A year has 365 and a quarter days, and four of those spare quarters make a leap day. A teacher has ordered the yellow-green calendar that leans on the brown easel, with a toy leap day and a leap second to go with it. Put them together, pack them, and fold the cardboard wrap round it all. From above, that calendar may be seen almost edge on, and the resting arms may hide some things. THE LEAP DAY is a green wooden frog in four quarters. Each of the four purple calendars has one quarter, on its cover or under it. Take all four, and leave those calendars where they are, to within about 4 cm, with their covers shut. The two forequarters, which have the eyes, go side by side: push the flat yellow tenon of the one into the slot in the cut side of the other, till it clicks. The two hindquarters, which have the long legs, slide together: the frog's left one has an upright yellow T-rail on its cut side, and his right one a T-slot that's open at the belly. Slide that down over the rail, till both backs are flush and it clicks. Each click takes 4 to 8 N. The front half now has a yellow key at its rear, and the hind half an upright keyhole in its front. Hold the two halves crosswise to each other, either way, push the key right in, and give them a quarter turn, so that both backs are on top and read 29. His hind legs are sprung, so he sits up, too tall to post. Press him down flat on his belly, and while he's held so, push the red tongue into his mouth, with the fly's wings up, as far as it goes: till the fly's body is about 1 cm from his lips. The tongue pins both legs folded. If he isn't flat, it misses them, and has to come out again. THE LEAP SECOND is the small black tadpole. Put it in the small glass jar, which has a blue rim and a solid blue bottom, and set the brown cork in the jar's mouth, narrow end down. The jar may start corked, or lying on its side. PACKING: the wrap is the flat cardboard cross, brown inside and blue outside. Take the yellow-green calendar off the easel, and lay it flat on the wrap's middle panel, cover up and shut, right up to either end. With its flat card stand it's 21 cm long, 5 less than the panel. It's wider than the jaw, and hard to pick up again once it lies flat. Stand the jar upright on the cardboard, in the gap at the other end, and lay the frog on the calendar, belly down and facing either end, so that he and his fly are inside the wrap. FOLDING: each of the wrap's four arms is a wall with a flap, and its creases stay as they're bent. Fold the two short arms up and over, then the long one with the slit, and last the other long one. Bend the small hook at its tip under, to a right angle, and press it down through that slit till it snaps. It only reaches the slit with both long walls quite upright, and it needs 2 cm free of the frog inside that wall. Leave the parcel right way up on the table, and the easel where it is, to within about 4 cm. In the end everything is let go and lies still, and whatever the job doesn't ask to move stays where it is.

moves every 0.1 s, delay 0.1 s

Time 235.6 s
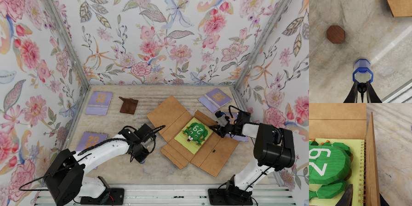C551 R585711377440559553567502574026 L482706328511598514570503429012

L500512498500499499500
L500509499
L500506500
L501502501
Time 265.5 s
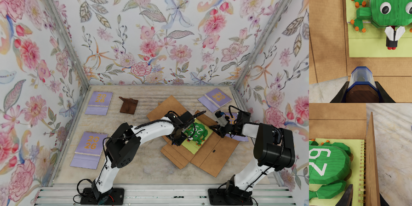C551 R585711377440559553567502574026 L530707351515597519572503431036

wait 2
L501506498
L501511498
L500514498
L501512499
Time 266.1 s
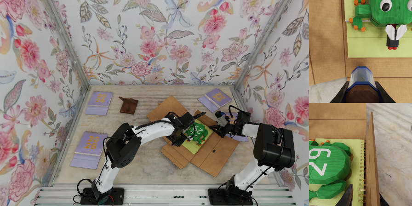C551 R585711377440559553567502574026 L530709350515597519572503430036

L502508500
L503507501
L503507502
L502509502
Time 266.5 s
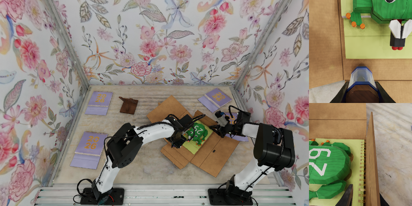C551 R585711377440559553567502574026 L530712349515597519572503430036

L501509501
L501506501
L501503501
hold
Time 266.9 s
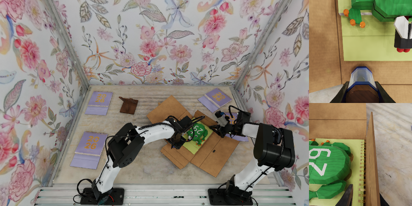C551 R585711377440559553567502574026 L531715350515597519572503430036

hold
hold
hold
hold
L499500500499500499516
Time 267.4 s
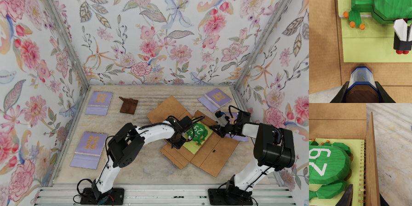C551 R585711377440559553567502574026 L531715350515597519572503430036

L499500500499500499516
L499499500499500499510
hold
L501498499
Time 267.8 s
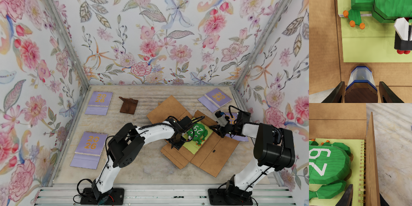C551 R585711377440559553567502574026 L531715350515597519572503430051

L501498499
L501476499500500498500
L502454500501500497500
L498444494502500496500
L494440488504501494500
L489445476509501489495
L488454467513502486495
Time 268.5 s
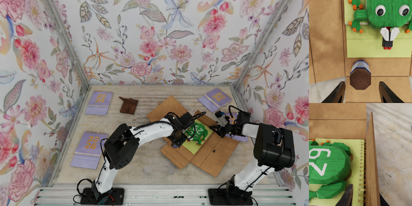C551 R585711377440559553567502574026 L531704349519596522572502430050

L490466464515502483490
L499468470518501478490
L503474475520500476490
L504478476520500475490
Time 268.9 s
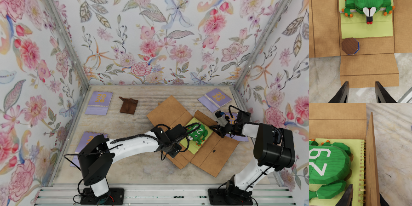C551 R585711377440559553567502574026 L524698333530590531569502428037

L505484477520500474490
L505487478520499473490
L506492479520499473490
L507494479520498472490
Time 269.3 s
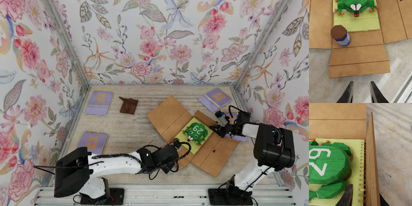C551 R585711377440559553567502574026 L520701321546578543566503425022

L510488490516497476490
L511490493514497477492
L512492495512496478493
L508501491511497481495
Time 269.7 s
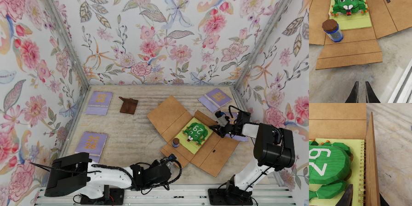C551 R585711377440559553567502574026 L519707313557564552565504424007

L507503491509498484495
L512497501507497485500
L516492507505497485500
L517491508504497487500
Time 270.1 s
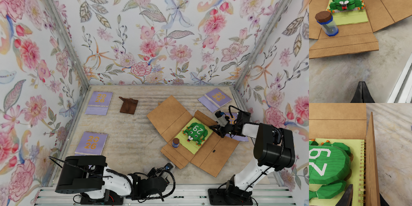C551 R585711377440559553567502574026 L518714310561556556565506424000

L515493507503498489500
L512493506503499491505
L510494506502499493500
L509495506502499494500
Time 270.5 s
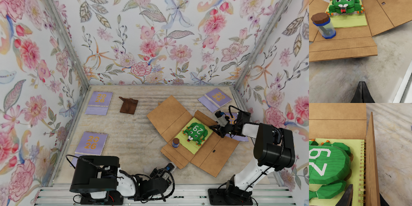C551 R585711377440559553567502574026 L521716310563551558566503425000

L508496507503499495500
L508497506503500495500
L507494506503500495500
L506491505502500495500
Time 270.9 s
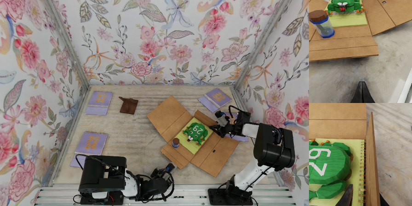C551 R585711377440559553567502574026 L522718311564550558566502425000

L505490504502500496500
L504491504502500497500
L503492503502500497500
L503492503502500497500
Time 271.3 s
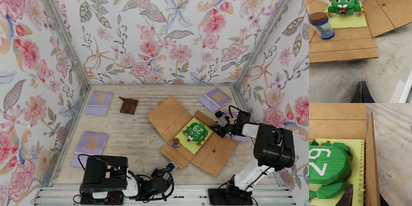C551 R585711377440559553567502574026 L523717311565549558566501425000

L503493503
L502493503
L502494503
L502494503
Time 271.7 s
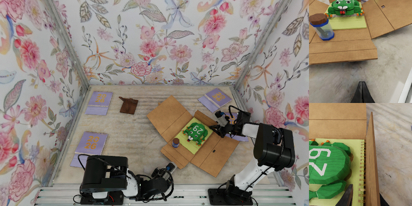C551 R585711377440559553567502574026 L523717311565548558566501425000

L502494503
L502494503
L502494503
L502494503
L502494503
L502495503
L501496503
L501497502
L500498501
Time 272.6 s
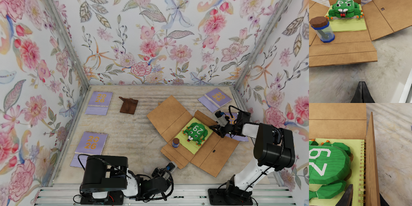C551 R585711377440559553567502574026 L523716312566547559566501425000

L500498501
hold
hold
L500498501
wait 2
L507499505
L515499509500500497500
L520500511500500497500
L523500510500501497500
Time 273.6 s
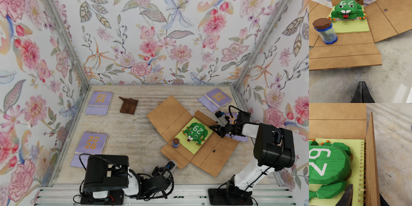C551 R585711377440559553567502574026 L524716314565546561568502427000

L522499508499503498500
L520500508499503499500
L516501504499503500500
L511502499499504501500
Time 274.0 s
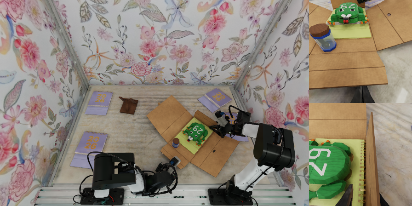C551 R585711377440559553567502574026 L528716318564545562569501427000

L512487500499503498500
L515472504499502496500
L516465505500502495500
L518460507500502495500
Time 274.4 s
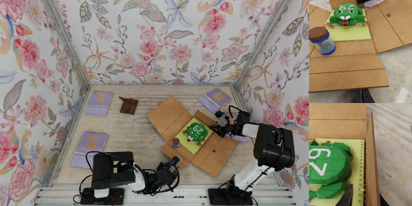C551 R585711377440559553567502574026 L530713320565545562568501427000

L516466507500502498500
R499494502500501500500 L516471509
R498488505499502501500 L517472510
R496494502500500501500 L518478512499503501500
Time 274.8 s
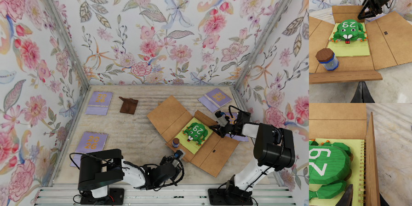C551 R585711377440559553567502574026 L534703324566542563569500428000

R493499498501498500500 L520483514498503502500
R493500496501498500500 L522488516498504503500
R492501495500497501500 L524493517498504504500
R492500495 L521501514498504504500
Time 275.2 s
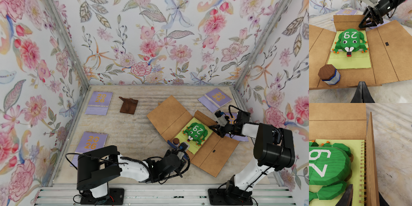C551 R585711377440559553568503574026 L539697330565542563570500428000

R492500495 L516508509498504505500
R493500495 L511513504497504505500
R493500495 L510513502497504505500
R493500495 L510514501497504504500
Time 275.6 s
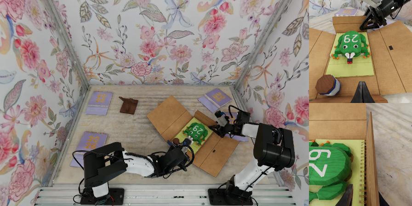C551 R585711377440559553568503574026 L542698335564544563569502428000

R492500495 L508516500496503505500
R493500495 L506520499496503506500
R493500495 L504523498496503506500
R493500496 L502525497496503507500
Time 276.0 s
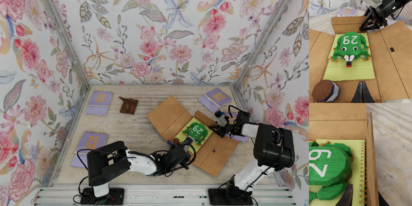C551 R584711377439559553567503574026 L544698336564544563569502428000

R494500496 L501528496495504507500
R493500495 L500531495495504508500
R493500495 L499533495494504509500
R493500495 L500533495495504508500
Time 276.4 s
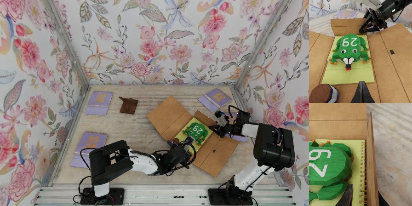C551 R584711377439559553567503574026 L546698337565542563569501428000

R493500495 L500533495495503508500
R493500496 L498533494495503508500
R494500496 L497534493494503509500
R496499496 L495534492494503510500
